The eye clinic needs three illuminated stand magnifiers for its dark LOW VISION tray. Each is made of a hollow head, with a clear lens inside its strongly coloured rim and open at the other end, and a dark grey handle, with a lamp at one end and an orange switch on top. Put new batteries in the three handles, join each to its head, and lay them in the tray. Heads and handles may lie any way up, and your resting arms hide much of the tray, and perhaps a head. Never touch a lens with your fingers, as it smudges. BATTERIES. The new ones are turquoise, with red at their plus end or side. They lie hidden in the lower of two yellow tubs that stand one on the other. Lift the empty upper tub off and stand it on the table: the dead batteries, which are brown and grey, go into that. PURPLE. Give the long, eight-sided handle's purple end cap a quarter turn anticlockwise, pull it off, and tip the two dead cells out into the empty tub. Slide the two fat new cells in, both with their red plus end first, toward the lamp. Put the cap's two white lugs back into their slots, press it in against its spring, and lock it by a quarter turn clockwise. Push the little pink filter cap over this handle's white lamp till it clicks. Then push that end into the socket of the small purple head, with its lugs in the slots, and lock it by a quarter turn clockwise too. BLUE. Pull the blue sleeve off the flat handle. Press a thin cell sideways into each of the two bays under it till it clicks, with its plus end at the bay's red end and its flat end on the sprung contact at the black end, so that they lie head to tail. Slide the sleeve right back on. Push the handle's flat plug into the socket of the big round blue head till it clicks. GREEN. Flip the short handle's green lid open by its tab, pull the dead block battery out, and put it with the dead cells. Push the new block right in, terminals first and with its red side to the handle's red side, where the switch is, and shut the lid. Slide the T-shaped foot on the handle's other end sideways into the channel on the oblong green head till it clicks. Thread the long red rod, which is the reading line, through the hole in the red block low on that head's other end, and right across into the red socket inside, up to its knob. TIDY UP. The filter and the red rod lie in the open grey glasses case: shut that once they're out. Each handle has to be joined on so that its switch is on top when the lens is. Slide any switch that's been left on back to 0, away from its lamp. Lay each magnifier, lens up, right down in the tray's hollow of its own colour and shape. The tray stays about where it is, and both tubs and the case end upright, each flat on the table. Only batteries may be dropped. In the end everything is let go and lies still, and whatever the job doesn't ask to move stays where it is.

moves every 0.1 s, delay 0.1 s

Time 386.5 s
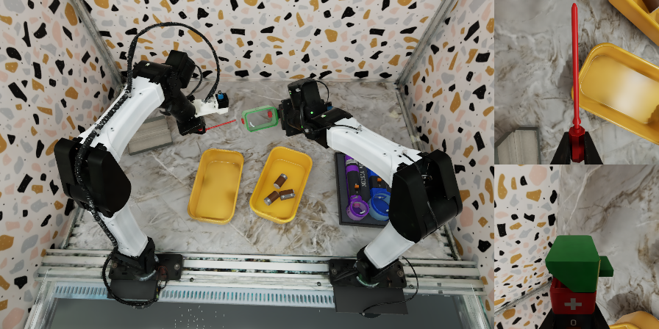C560 R525665392474563573516577439027 L467664374528595515532505406013

hold
L500502499
L500503499
L500503499
L501502499
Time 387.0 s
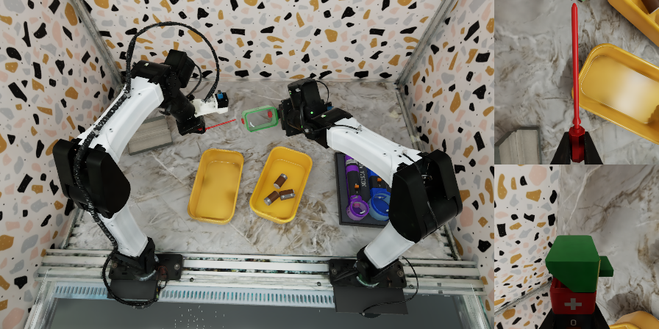C560 R525665392474563573516577439027 L467664374528595516532506405013

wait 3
L500503499497499505490
L499505499495498509490
L501505502495498511490
L504507506495498512490
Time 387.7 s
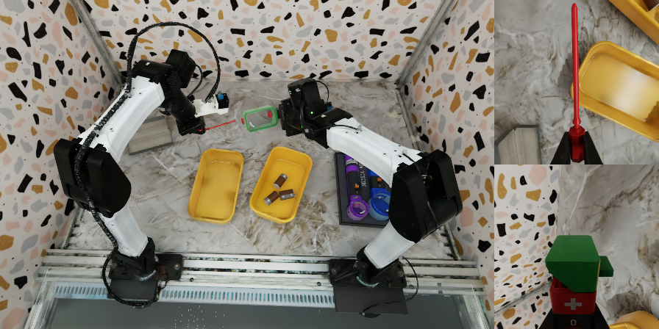C560 R525665392474563573516577439027 L467663373526596515532506405013

L503509505495498511490
L502508505496498508490
L500506504498498505490
L499504503499498503490
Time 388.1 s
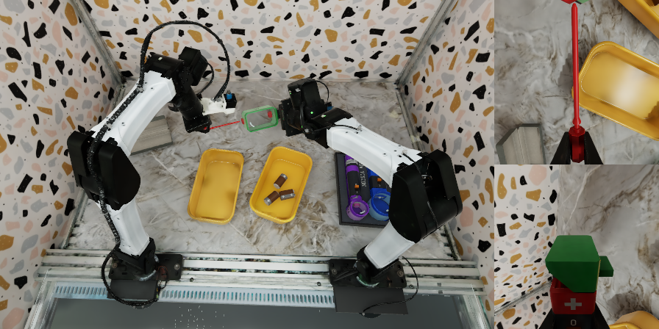C560 R525665392474563573516577439027 L470664375520597512531506405013

L499504503499498503490
L500504503499498503490
L500504503499498503490
L502504503499498503490
L504504504499498503490
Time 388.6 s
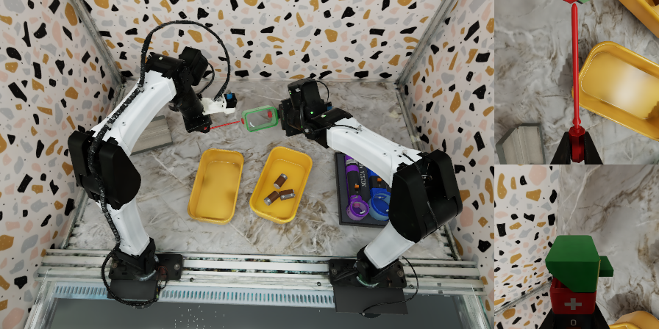C560 R525665392474563573516577439027 L470664375519597512531506405013

L505504504499499503490
L504504504
L502504503
L500504502
